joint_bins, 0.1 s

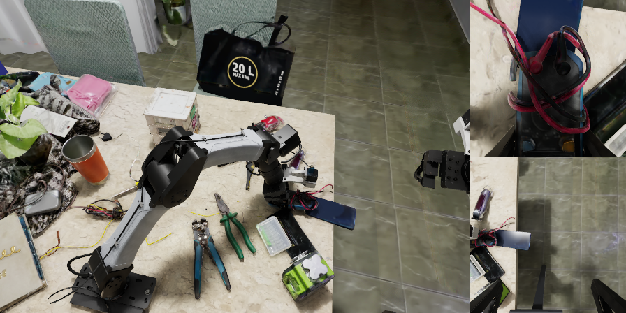R joints -14 77 96 -83 -7 -13, 279 -355 304, 45 2 -89, 1 -100 -1, 95. L joints -42 135 107 -49 24 42, 329 -74 26, -12 -44 -89, -99 -3 15, 61. Camera -104 -17 778, 59 13 -80, 21 -98 0

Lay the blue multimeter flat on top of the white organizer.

128 128 128 128 128 128 255 128 127 127 129 128 128 57
